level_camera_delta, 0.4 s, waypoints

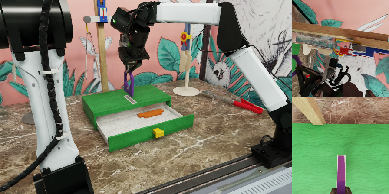R -65 218 795, -27 85 46, 89 3 46, 8. L -252 49 716, 49 19 85, 1 -98 21, 48. Camera 410, 0 38 92, 100 0 0

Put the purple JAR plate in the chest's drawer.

R507498479493503510492 L500500500500500500499
